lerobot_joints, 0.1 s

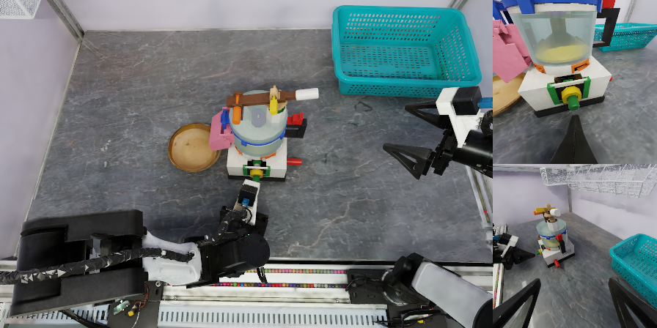R joints -28 72 54 -59 -71 -76, 270 -271 222, 53 79 -30, 83 -56 -1, 95. L joints -80 104 26 45 -59 -27, 198 5 51, 91 -27 -30, -29 -96 -3, 0. Camera 5 -2 693, 38 3 -92, 1 -100 -3
{"right_j1.pos": -28.3, "right_j2.pos": 71.6, "right_j3.pos": 53.7, "right_j4.pos": -59.3, "right_j5.pos": -71.2, "right_j6.pos": -76.2, "right_grip.pos": 100, "left_j1.pos": -79.5, "left_j2.pos": 104.0, "left_j3.pos": 26.2, "left_j4.pos": 45.4, "left_j5.pos": -59.2, "left_j6.pos": -26.8, "left_grip.pos": 0}

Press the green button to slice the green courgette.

{"right_j1.pos": -28.3, "right_j2.pos": 71.6, "right_j3.pos": 53.7, "right_j4.pos": -59.3, "right_j5.pos": -71.2, "right_j6.pos": -76.2, "right_grip.pos": 100, "left_j1.pos": -78.2, "left_j2.pos": 104.4, "left_j3.pos": 26.9, "left_j4.pos": 47.5, "left_j5.pos": -57.7, "left_j6.pos": -25.4, "left_grip.pos": 0}
